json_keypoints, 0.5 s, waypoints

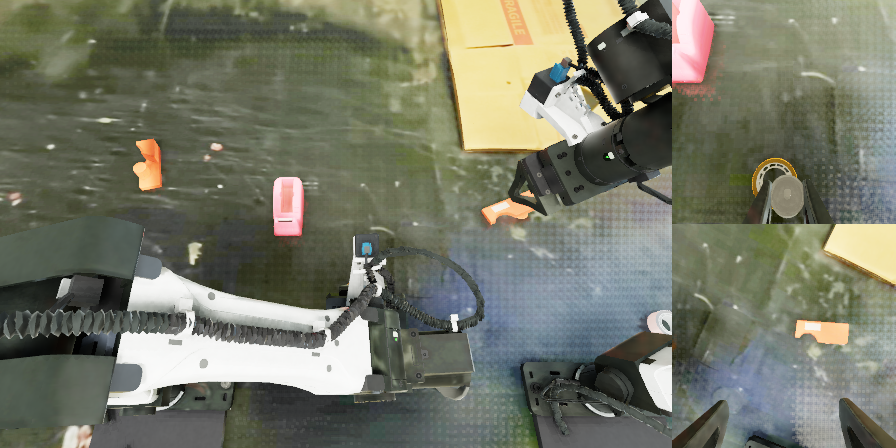R 232 -200 199, 30 13 -95, 42 -91 1, 78. L 132 24 56, 69 -1 -72, 1 -100 3, 22. Camera -30 61 595, 45 1 -89, 1 -100 0
{"right": {"points": [197.0, -215.5, 312.4, 211.8, -156.0, 198.3, 253.0, -244.5, 199.2]}, "left": {"points": [48.6, 25.7, 142.8, 132.1, 2.8, 57.1, 131.7, 45.2, 55.9]}}

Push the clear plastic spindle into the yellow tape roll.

{"right": {"points": [196.8, -215.6, 312.1, 211.6, -155.9, 198.0, 252.9, -244.7, 198.9]}, "left": {"points": [50.7, 31.6, 133.1, 133.9, 22.7, 46.5, 133.9, 42.7, 46.8]}}
